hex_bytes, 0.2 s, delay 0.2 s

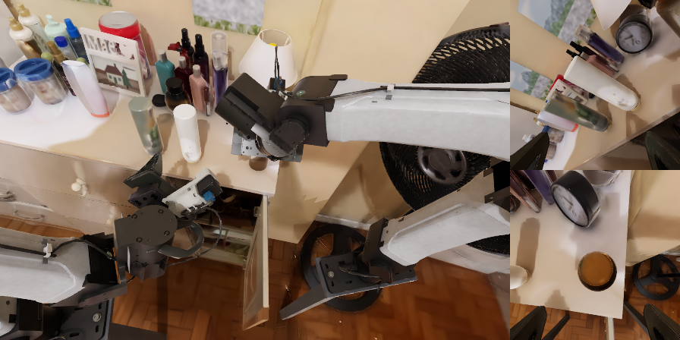R 59 415 363, -2 78 62, 100 5 -4, 91. L -119 427 279, 3 13 99, 57 81 -13, 91. Camera 557, 8 82 57, 100 -9 0

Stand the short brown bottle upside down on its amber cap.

7FF8077FF80680980300280C7FF7FF8027FB7FA001
